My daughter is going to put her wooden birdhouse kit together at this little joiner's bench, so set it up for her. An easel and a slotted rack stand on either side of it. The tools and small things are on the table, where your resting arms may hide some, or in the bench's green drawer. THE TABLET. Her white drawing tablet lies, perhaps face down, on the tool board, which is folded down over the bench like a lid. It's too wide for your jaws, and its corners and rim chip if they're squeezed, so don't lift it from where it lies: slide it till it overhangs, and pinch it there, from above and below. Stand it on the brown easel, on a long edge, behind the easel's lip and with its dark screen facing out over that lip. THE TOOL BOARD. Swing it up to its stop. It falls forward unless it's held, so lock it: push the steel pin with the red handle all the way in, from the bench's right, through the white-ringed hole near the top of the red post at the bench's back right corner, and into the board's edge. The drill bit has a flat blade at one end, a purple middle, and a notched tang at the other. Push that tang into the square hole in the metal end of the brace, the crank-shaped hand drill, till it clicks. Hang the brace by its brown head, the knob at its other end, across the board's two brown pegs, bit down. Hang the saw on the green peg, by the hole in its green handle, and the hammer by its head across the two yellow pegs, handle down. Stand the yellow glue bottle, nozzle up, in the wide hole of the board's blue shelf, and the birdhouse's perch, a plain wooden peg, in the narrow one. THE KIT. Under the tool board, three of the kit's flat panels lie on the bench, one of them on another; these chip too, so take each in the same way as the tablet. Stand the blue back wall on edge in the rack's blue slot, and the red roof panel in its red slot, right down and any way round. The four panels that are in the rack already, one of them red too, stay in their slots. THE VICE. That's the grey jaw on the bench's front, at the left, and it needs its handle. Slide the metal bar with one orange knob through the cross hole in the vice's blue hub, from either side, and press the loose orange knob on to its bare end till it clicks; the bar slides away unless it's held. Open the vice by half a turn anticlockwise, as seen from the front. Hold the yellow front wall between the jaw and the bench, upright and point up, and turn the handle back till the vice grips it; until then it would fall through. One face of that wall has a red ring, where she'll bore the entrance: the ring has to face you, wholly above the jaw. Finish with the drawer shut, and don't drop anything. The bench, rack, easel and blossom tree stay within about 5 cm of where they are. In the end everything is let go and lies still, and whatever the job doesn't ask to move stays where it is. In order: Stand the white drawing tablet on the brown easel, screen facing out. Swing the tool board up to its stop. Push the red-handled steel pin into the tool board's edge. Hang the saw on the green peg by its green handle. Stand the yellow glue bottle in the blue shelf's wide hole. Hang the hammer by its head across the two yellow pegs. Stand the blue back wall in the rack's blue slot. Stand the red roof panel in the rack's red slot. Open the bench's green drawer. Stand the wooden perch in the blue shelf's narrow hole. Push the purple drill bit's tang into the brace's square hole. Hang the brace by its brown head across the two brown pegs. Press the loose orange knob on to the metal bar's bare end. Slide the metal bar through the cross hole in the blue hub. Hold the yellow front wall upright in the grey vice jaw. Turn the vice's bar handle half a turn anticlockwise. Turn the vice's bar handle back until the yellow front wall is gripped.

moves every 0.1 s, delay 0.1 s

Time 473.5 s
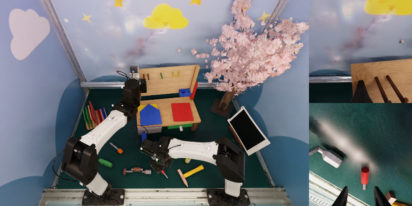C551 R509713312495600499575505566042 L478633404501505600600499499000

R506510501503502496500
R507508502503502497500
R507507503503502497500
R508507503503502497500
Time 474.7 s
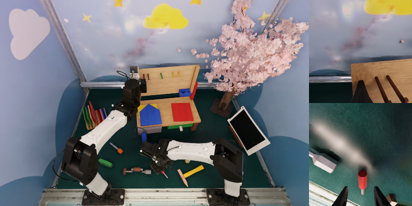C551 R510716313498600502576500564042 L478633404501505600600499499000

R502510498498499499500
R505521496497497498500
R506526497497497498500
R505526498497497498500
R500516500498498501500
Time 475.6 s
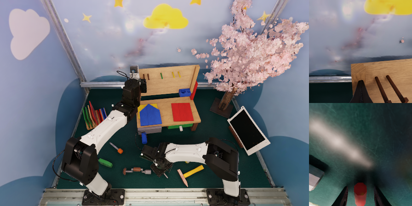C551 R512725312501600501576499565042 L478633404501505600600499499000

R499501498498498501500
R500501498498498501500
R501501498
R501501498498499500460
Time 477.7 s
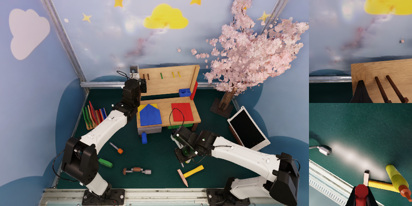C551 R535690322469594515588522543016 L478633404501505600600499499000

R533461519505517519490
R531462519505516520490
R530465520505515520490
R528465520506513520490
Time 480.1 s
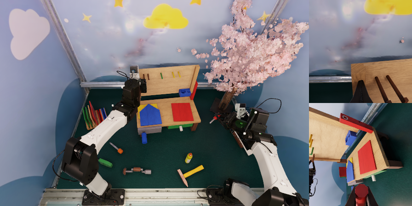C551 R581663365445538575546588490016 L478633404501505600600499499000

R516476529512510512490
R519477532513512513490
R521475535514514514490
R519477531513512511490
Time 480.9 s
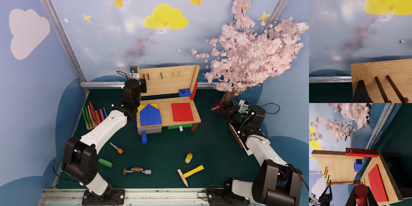C551 R591665384456519588519598488016 L478633404501505600600499499000

R520479537515515513490
R517478533514514511490
R510477536514513510490
R505471539515512509490
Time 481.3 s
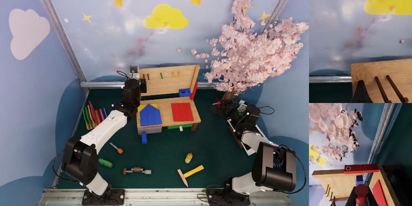C551 R596670393465513593506599488016 L478633404501505600600499499000

R503467532515510506490
R499464529514508504490
R495461524514507502490
R491462525513505501490
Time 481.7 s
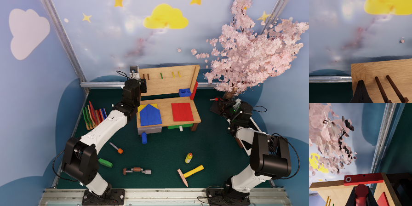C551 R594670402470508595500600491016 L478633404501505600600499499000

R492467520511504501490
R495471517510504501490
R497472515510504501490
R496472514510504501490
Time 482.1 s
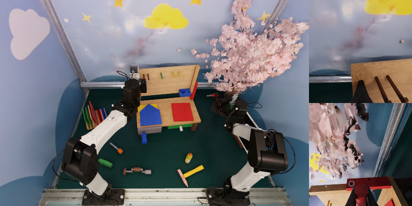C551 R590668407471507595500600493016 L478633404501505600600499499000

R496472513509504501490
R497471512509503501490
R497471513509503501490
R497473512509503501490
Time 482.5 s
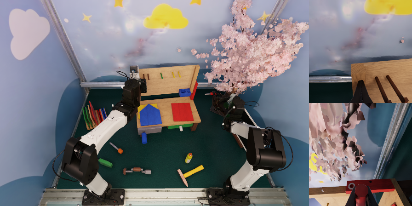C551 R588667409471506596500600494016 L478633404501505600600499499000

R497475510508503501490
R499476508508503501490
R501474507508503501490
R502474506508503501490
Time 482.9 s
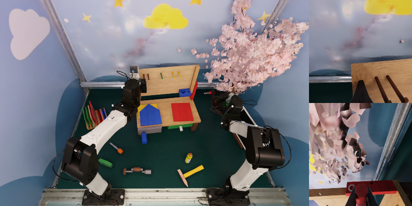C551 R587668410472506596500600494016 L478633404501505600600499499000

R502475506508502501490
R501476506508502501490
R501478505507502501490
R500485502506501501490
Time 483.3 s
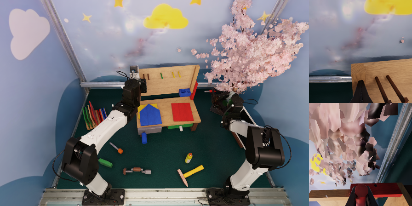C551 R587663412473502596500600498016 L478633404501505600600499499000

R501492500503501500490
R501496500
hold
hold
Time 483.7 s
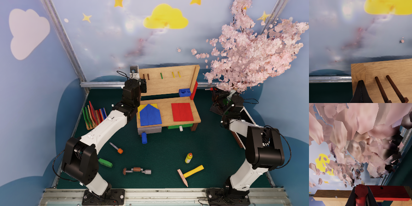C551 R588662412474499597499600501016 L478633404501505600600499499000

hold
R499500502
R498500505
R497500507
R497502509
R497505509
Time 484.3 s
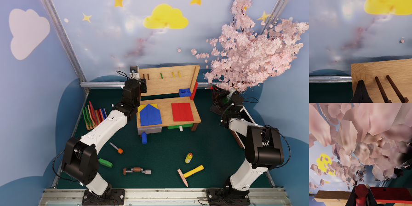C551 R587660413474497597500600503016 L478633404501505600600499499000

R498505508
R498506508
R497506508
R497507508
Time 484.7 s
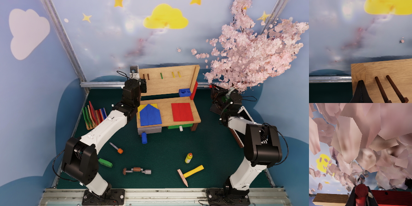C551 R586659416474496597500600504016 L478633404501505600600499499000

R497508508498499500490
R498508509
R498508508
R497506508
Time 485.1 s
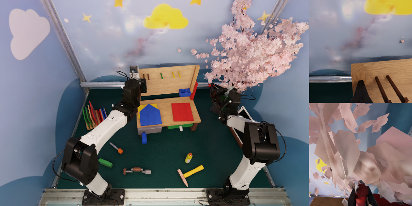C551 R586660419474496596500600504016 L478633404501505600600499499000

R496506508
R496507508497499500490
R497509509496500500490
R497510509496500500490
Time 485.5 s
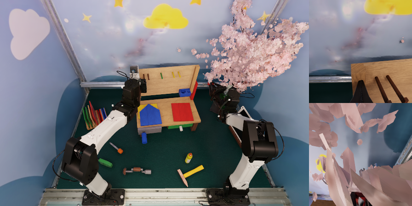C551 R585659421473495596500600505016 L478633404501505600600499499000

R498511509496500500490
R496511508496500500490
R495511508496500500490
R496510505496500500490
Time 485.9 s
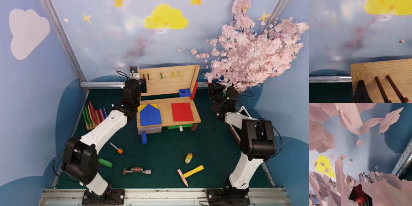C551 R584659423473495596500600505016 L478633404501505600600499499000

R495510503496500499490
R494511501496500499490
R493510501496500499490
R492509500497500499490
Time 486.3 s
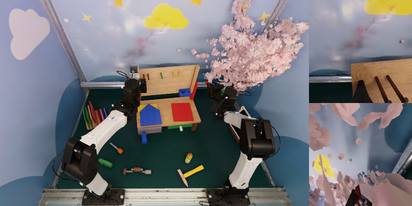C551 R582659424473496596499600504016 L478633404501505600600499499000

R492509500497500499490
R493509500497500499490
R493509499497500499490
R493509499497500499490
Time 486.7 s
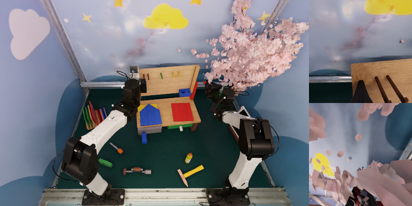C551 R579659424472496596499600504016 L478633404501505600600499499000

R494509499497501499490
R496509499497501499490
R498509499497501499490
R499509499497500499490
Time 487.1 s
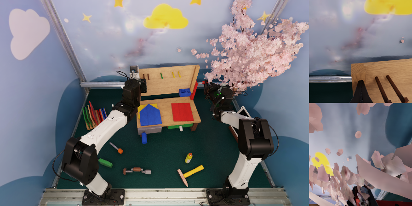C551 R577659424473496596499600504016 L478633404501505600600499499000

R499509499497500499490
R499509499497500499490
R499509499497500499490
R499509499497499499490
R499508499
R499507498
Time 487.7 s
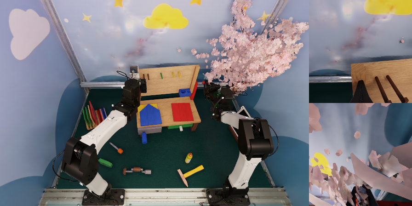C551 R577660424473497596499600503016 L478633404501505600600499499000

R498505498
R495504498
R492503498
R492502498
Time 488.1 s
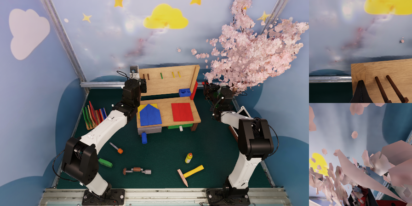C551 R577661424474498596500600502016 L478633404501505600600499499000

R489502497
R488500497
R488499498
R487498497
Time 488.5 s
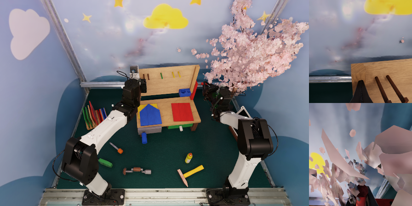C551 R576662423474499597500600501016 L478633404501505600600499499000

R483498497
R500500500500500500490
hold
hold
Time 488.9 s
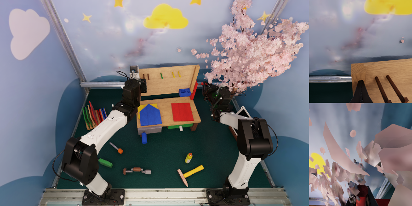C551 R576662423475499597500600501016 L478633404501505600600499499000

hold
R499499499
R499498498
R501498498
R503498498
R502497498
R501497497
R500497497
R500497497
R499498497
R499498497
R497498497
R494498497
R492497497
R492497497
R489497497501499500490
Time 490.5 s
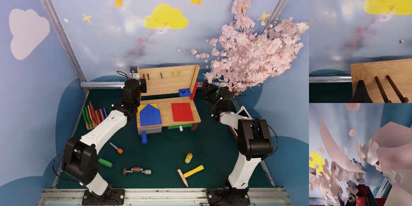C551 R576662423474499597500600501016 L478633404501505600600499499000

R489497497
R490498497
R489497497
R489498497
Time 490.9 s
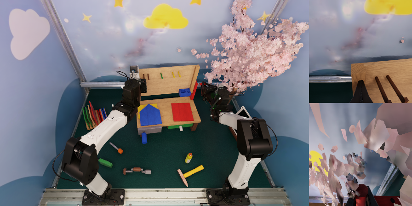C551 R574662423473499596500600501016 L478633404501505600600499499000

R488497497
R489497497
R490497497
R490497497
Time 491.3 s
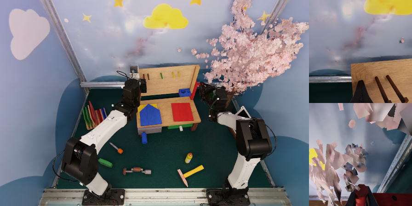C551 R571662422473499596500600501016 L478633404501505600600499499000

R490498497
R491498497
R490498496
R488497496
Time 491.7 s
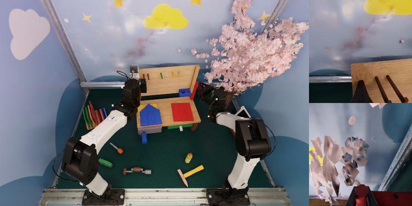C551 R569662422474499597500600501016 L478633404501505600600499499000

R487497496
R487498496
R487498497
R487497497
